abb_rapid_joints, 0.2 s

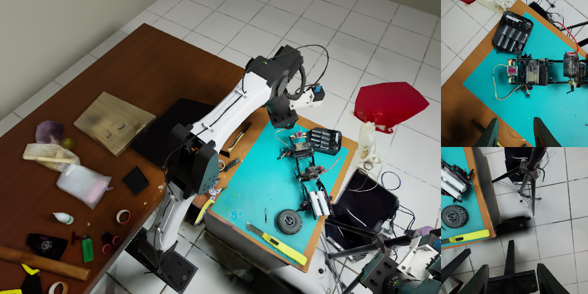R joints -16 69 76 -81 -1 -5, 221 -251 225, 28 -5 -96, -20 -98 0, 54. L joints -7 128 130 -70 19 38, 502 73 182, 32 -37 -87, -76 -65 0, 39. Camera 45 13 784, 40 26 -88, 54 -84 0
T_ROB_R: MoveAbsJ [-16.3,68.8,76.5,-80.9,-1.4,-4.9], vmax, fine, tool0;
T_ROB_R: g_MoveTo 53.7;
T_ROB_L: MoveAbsJ [-6.9,127.7,129.9,-69.9,19.0,38.3], vmax, fine, tool0;
T_ROB_L: g_MoveTo 39.3;

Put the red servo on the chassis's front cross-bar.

Stop;
